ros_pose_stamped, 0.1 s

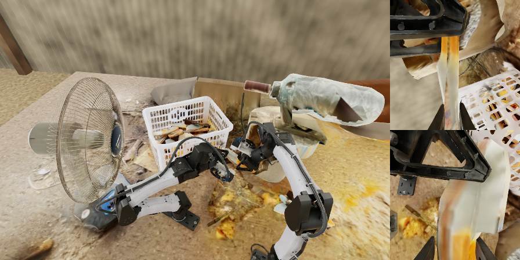R 233 47 249, -10 59 -80, 99 8 -6, 42. L 242 122 268, 90 -32 -29, -18 34 -92, 14. Camera -343 -53 951, 64 37 -67, 50 -87 0
right_pose: {position: {x: 0.2330, y: 0.0468, z: 0.2487}, orientation: {x: -0.650, y: -0.693, z: -0.189, w: 0.249}}
right_gripper: {position: 0.0423}
left_pose: {position: {x: 0.2421, y: 0.1221, z: 0.2684}, orientation: {x: -0.376, y: 0.711, z: -0.437, w: 0.403}}
left_gripper: {position: 0.0139}

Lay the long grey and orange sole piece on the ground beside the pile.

right_pose: {position: {x: 0.2349, y: 0.0428, z: 0.2440}, orientation: {x: -0.663, y: -0.686, z: -0.185, w: 0.236}}
right_gripper: {position: 0.0000}
left_pose: {position: {x: 0.2415, y: 0.1195, z: 0.2694}, orientation: {x: -0.372, y: 0.713, z: -0.440, w: 0.400}}
left_gripper: {position: 0.0000}
